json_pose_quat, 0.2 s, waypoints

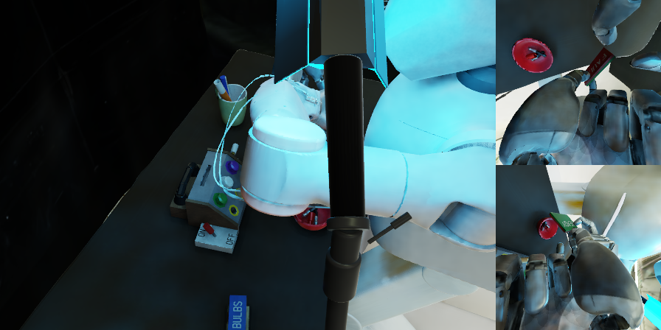R 318 -134 237, -69 18 -70, -61 -66 44, 33, tips -43 -80 198, -39 -121 197, -20 -80 96, 0 -81 91, 19 -87 80. L 258 -101 201, 4 -50 -86, -82 -51 25, 5, tips -36 92 192, -36 106 192, -19 77 100, 2 78 95, 21 84 84. Camera 150 739 984, 25 -63 -73, -93 -36 0
{"right": {"position": [0.318, -0.134, 0.237], "rotation": [0.078, 0.828, -0.406, -0.380], "gripper": 0.033, "thumb": [-0.043, -0.080, 0.198], "index": [-0.039, -0.121, 0.197], "middle": [-0.020, -0.080, 0.096], "ring": [0.000, -0.081, 0.091], "little": [0.019, -0.087, 0.080]}, "left": {"position": [0.258, -0.101, 0.201], "rotation": [0.221, 0.857, -0.444, 0.140], "gripper": 0.005, "thumb": [-0.036, 0.092, 0.192], "index": [-0.036, 0.106, 0.192], "middle": [-0.019, 0.077, 0.100], "ring": [0.002, 0.078, 0.095], "little": [0.021, 0.084, 0.084]}}

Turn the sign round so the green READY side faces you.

{"right": {"position": [0.313, -0.132, 0.231], "rotation": [0.073, 0.831, -0.406, -0.373]}, "left": {"rotation": [0.220, 0.857, -0.445, 0.140], "gripper": 0.000}}
